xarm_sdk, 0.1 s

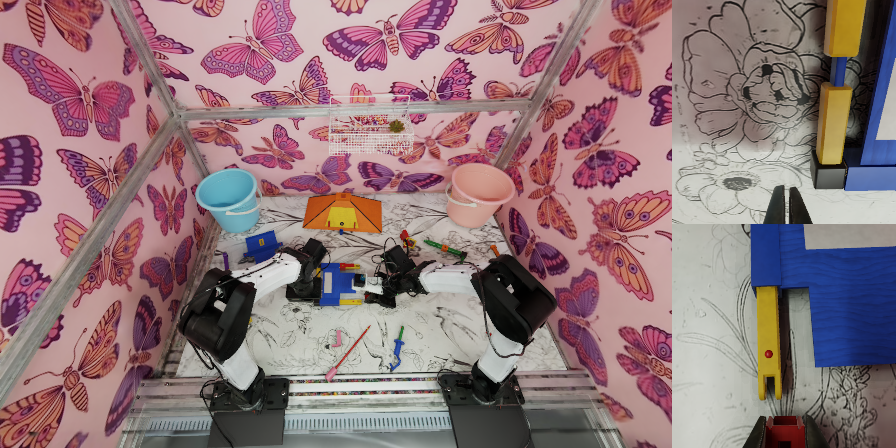R 258 -28 27, 6 60 -80, 100 -7 2, 20. L 255 165 41, 6 -1 -100, -4 -100 1, 2. Camera -118 65 872, 63 0 -78, -2 -100 -2
right.set_servo_cartesian([258.1, -28.3, 27.2, 178.4, -36.8, 87.2])
right.set_gripper_position(181)
left.set_servo_cartesian([255.1, 165.4, 41.1, 179.6, -3.7, -2.0])
left.set_gripper_position(22)

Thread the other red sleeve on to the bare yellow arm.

right.set_servo_cartesian([247.1, -26.3, 18.6, 180.2, -37.4, 87.6])
right.set_gripper_position(134)
left.set_gripper_position(23)
